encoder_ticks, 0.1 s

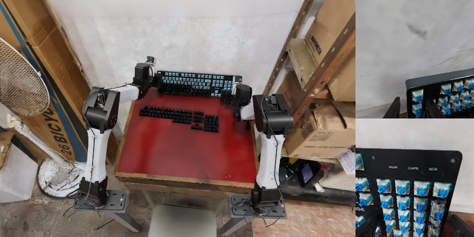R joints 5 127 63 40 2 3, 563 -261 49, 92 6 -40, 5 -100 -4, 94. L joints -15 132 91 15 4 -5, 615 131 103, 85 -30 -43, -28 -95 10, 34. Camera -198 -19 881, 57 4 -82, 4 -100 -2
2108,3488,2768,2500,2065,2083,94,1874,3550,3085,2218,2091,1990,34

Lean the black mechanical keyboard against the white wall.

2120,3389,2656,2485,2058,2084,95,1871,3450,2963,2232,2076,1977,35
